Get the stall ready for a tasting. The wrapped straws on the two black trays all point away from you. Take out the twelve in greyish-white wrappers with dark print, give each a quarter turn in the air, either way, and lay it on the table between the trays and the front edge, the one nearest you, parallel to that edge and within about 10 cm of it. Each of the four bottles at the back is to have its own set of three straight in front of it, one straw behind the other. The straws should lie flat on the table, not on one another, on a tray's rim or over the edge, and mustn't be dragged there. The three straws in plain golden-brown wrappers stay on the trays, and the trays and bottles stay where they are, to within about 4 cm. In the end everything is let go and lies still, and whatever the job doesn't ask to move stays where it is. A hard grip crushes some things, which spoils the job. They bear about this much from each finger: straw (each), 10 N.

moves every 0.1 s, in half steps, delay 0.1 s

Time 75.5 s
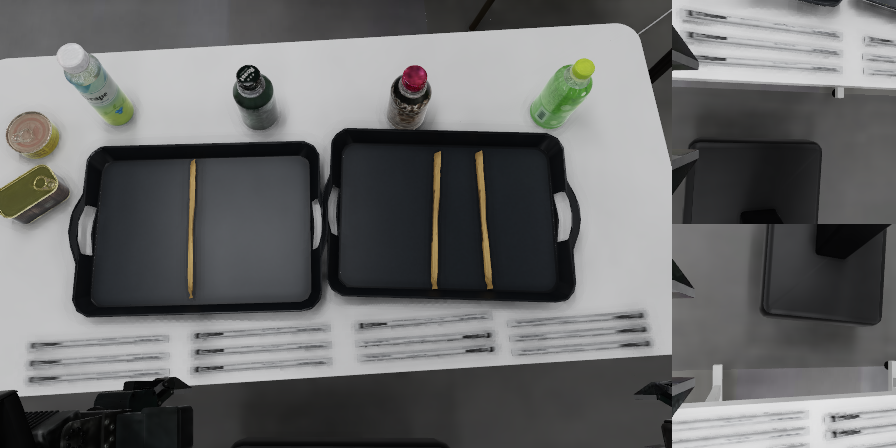C575 R602691235469595498493500600060e631578177 L444692236541591503506501400060e369589192

L461498484
L475500488
L479500491
L479500491
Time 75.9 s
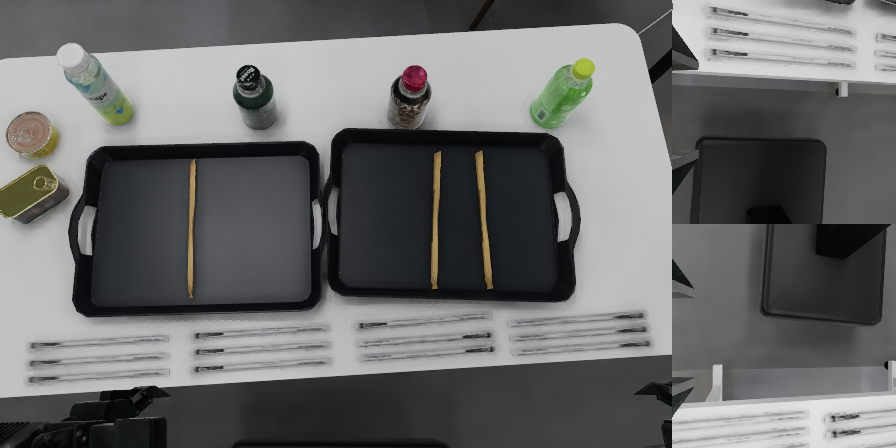C575 R602691235469595498493500600060e631578177 L439691234541591503506501400060e367586187

L478500493
L482500493
L484500493
L490500495
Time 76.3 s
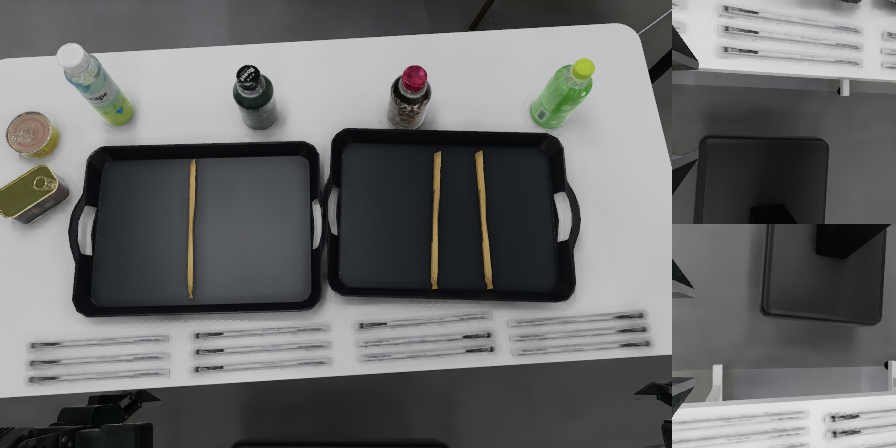C575 R602691235469595498493500600060e631578177 L435691233541591503506501400060e367585184

L488500495
L486498493
L488500493
L494500496
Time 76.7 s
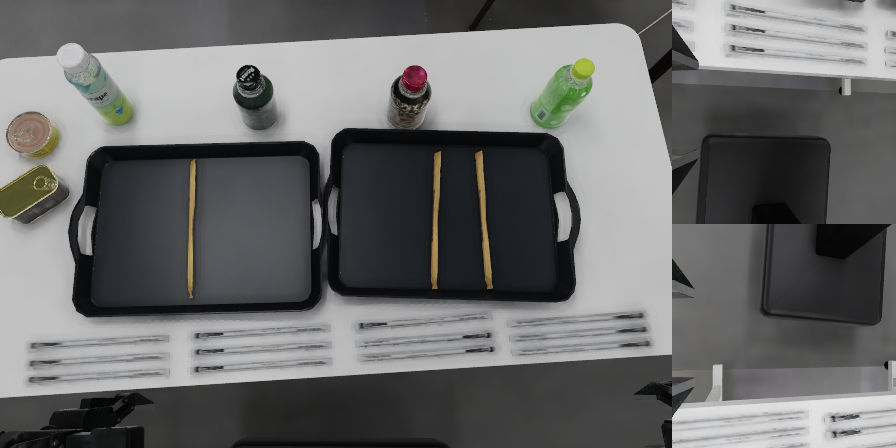C575 R602691235469595498493500600060e631578177 L434691232541591503507501400060e367584183

hold
hold
hold
hold
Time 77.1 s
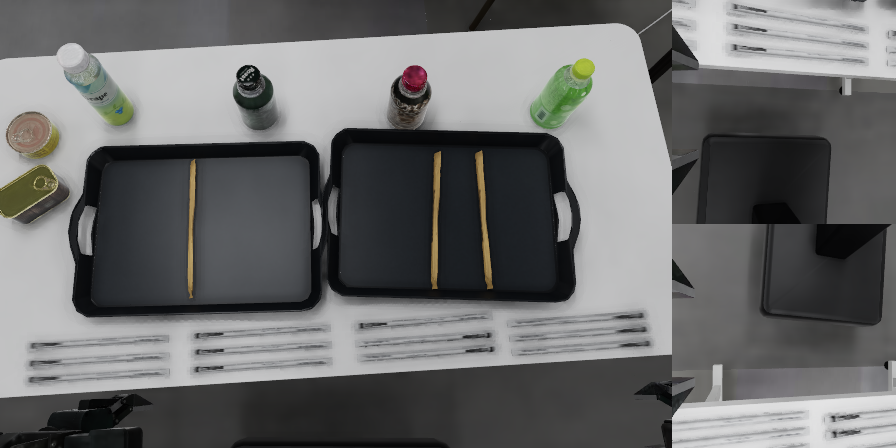C575 R602691235469595498493500600060e631578177 L433691232541591503507501400060e367584182

hold
hold
hold
hold
